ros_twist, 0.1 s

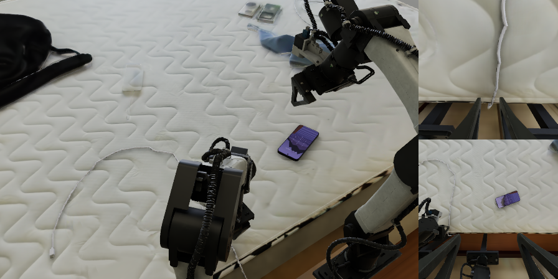R 273 -267 303, 44 2 -90, 1 -100 -2, 94. L 205 4 33, -1 1 -100, 2 -100 -1, 30. Camera -226 331 851, 62 -40 -68, -54 -84 0

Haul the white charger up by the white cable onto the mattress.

right_twist: {linear: {x: 0.000, y: 0.000, z: 0.000}, angular: {x: 0.00, y: 0.00, z: 0.00}}
right_gripper: {position: 0.094}
left_twist: {linear: {x: 0.004, y: -0.012, z: -0.019}, angular: {x: 0.00, y: 0.00, z: 0.00}}
left_gripper: {position: 0.030}
